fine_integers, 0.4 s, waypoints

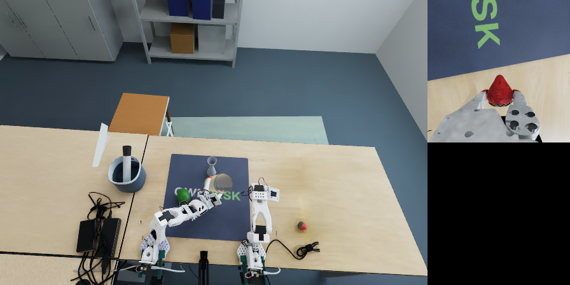R 210 -201 81, 24 -8 -97, 96 -11 25, 30. L 215 -54 88, 64 -77 -6, -69 -53 -50, 71. Camera -138 -23 971, 55 0 -83, 5 -100 3
20991,-20146,8095,21831,19281,1844,3040,21466,-5434,8793,16274,-13706,19663,7077

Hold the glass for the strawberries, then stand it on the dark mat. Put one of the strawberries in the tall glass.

17994,-15350,11497,21513,18714,4543,0,20059,-3315,8768,15516,-15836,20765,2958
